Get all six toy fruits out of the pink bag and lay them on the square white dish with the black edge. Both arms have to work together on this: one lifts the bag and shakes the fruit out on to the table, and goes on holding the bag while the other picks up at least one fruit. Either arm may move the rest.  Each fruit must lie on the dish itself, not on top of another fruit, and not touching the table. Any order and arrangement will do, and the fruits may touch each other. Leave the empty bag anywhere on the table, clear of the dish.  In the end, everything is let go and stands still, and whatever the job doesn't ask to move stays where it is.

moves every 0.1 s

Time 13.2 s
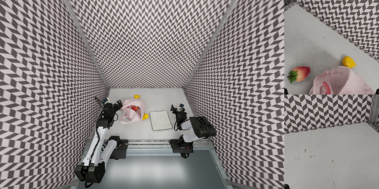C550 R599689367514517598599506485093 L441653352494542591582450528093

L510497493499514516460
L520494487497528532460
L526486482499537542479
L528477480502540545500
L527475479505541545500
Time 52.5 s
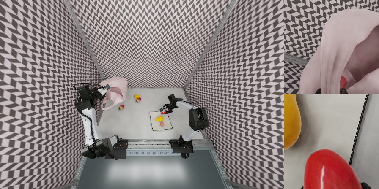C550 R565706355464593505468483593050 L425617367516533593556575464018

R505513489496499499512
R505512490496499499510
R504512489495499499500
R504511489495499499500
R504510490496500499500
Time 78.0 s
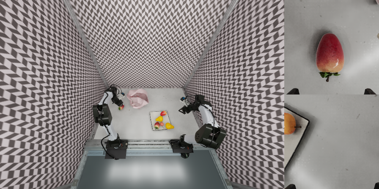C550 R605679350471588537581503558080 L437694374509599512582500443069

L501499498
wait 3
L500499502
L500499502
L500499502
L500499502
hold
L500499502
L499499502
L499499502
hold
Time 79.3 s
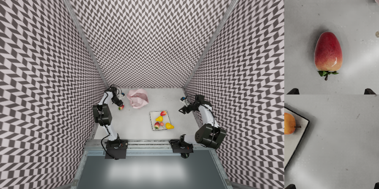C550 R605679350471588537581503558080 L437694373509599512582499442069

hold
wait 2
L498519509503500500509
L497538518506501501509
L499552514504501501505
L501557506500501500500
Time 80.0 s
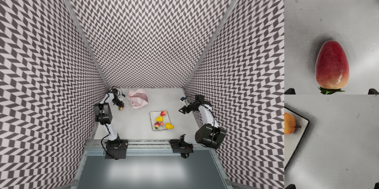C550 R605679350471588537581503558080 L437703376509599513582500442077

L501543503500501500500
L502530502500501500500
L501516502501501500483
L501509500501501500483
L500506497500501500490
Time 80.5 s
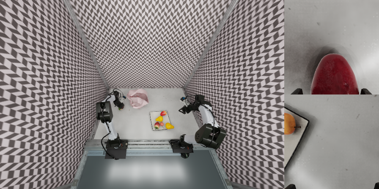C550 R605679350471588537581503558080 L437714377509599513582500442061

L501506496
L501506495
L501506495
L501505495499501500460
L501503497500501500460
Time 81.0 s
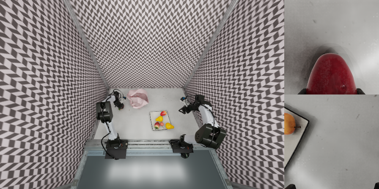C550 R605679350471588537581503558080 L437715376510599512581499442049

L500501499500500500460
L500500499500500500460
L500500499500500500460
L500500499500500500460
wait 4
L503478488495510499490
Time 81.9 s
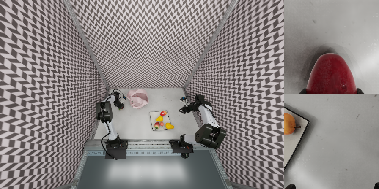C550 R605679350471588537581503558080 L437715376510599512581499441048

L504456476491519498490
L509433491499522499490
L513417510510522499490
L527422499518519498490
L541433480520518497490
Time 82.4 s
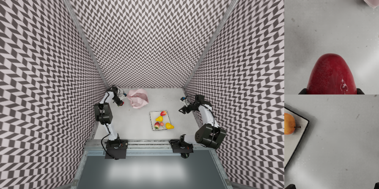C550 R605679350471588537581503558080 L439697378512598515567503426048

L557452456518517496490
L564463451519516496490
L566470456522515496490
L565470462524513495490
L565469471526512494490
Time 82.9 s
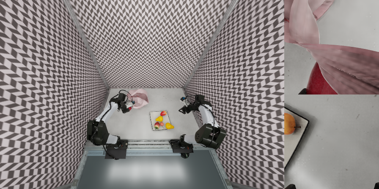C550 R605679350471588537581503558080 L467685351522593530542519411048

L564469478527511493490
L560483473519513495490
L555496465511515498490
L558501474499519505490
L564499487491521510490
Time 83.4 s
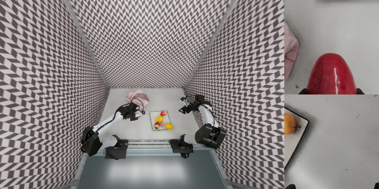C550 R605679350471588537581503558080 L493685334532590530512528405048

L566500505483521515490
L562503511480522518490
L567506522482521515490
L574507530485521511490
L570516531491517505490
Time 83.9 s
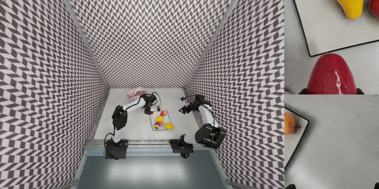C550 R605679350471588537581503558080 L527691348520598505482508402048

L559526527495513501490
L525535506495508503490
L506537495495504503490
L496529489496502503490
L499522493498501501490
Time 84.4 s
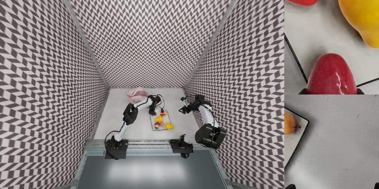C550 R605679350471588537581503558080 L534707351514599495474499403048

L504510498
L506505500
L505502499500501498490
L504501498
L504500498499501499514
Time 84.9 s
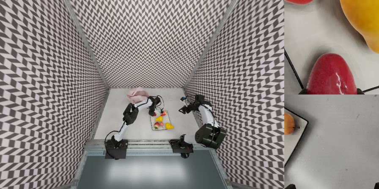C550 R605679350471588537581503558080 L534711350514599496473499404048

L503500497499500499512
L503499497499500499511
L503499497
L503498498
L502498498
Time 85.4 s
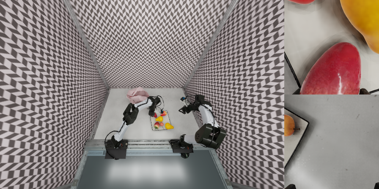C550 R605679350471588537581503558080 L534711350514599496473499404059

L502498498
L502498498
L502498498
L501498499
hold
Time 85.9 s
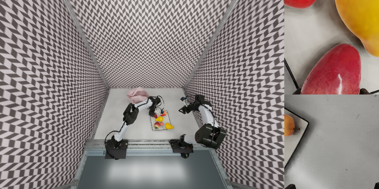C550 R605679350471588537581503558080 L535711350515599495473499404059

L500498501
L500498501
L501498502
L501498502
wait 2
L498501499
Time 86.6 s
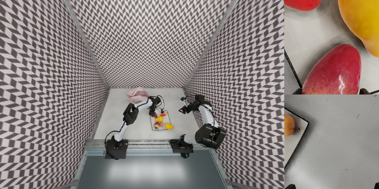C550 R605679350471588537581503558080 L535710350516599495473500404059

L498502499
L498501500
L499501499
L499501500
L499501500
L499501500
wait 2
L496480497498500501500
L493460494497500503500
L495443496500498497500
L495439497503496492500
L470453479501494493500
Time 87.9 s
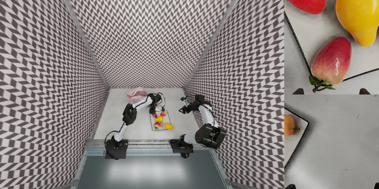C550 R605679350471588537581503558080 L535699350517598495474500403059

L451457466500492492500
L437463460500490491500
L439468466502488489500
L453476476503488488500
L464483481502489488500
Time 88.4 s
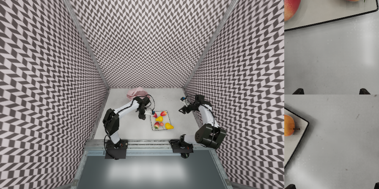C550 R605679350471588537581503558080 L509688332521598493487496401059

L472485493502489489500
L474485500503488489500
L485487505504492491500
L495490503504496494500
L504493503503499495500
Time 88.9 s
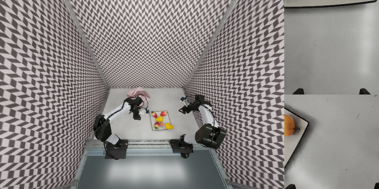C550 R605679350471588537581503558080 L498684331529596497500497400059

L504496502502500496500
L504496502502500497500
L504496502503500497500
L503497501502500497500
L502497501502500498500
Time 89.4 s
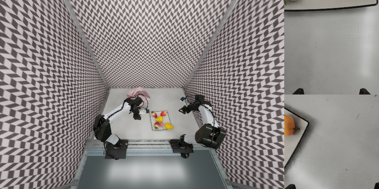C550 R605679350471588537581503558080 L499684331531595498501498400059

L501497500
L501498501
hold
hold
hold
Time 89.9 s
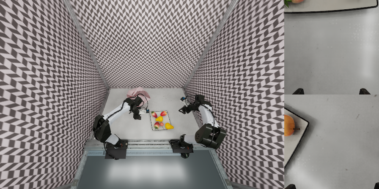C550 R605679350471588537581503558080 L499683331532595500501499400059

hold
hold
hold
hold
hold
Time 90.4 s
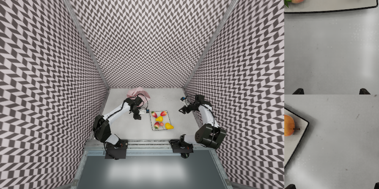C550 R605679350471588537581503558080 L499683331532595500501499400059

hold
hold
hold
hold
hold
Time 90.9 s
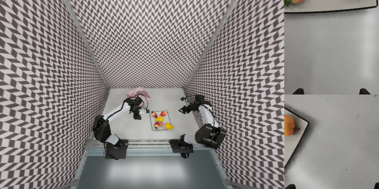C550 R605679350471588537581503558080 L499683331532595499501499400059

done
